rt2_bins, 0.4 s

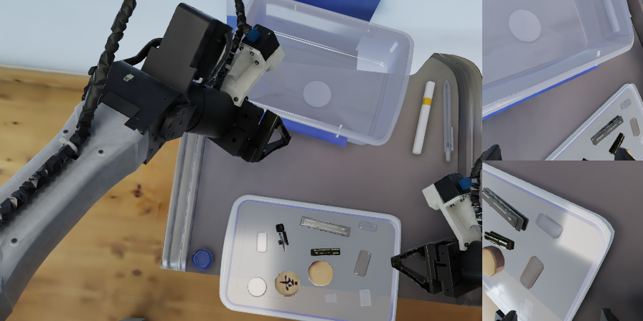R 171 -248 55, 7 59 -81, 27 -79 -55, 57. L 329 -27 129, 12 -62 -77, -55 -69 47, 75. Camera 132 -10 744, 23 1 -97, 6 -100 0

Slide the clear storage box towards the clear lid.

0 106 126 117 134 143 108 131 150 120 128 131 133 137 57
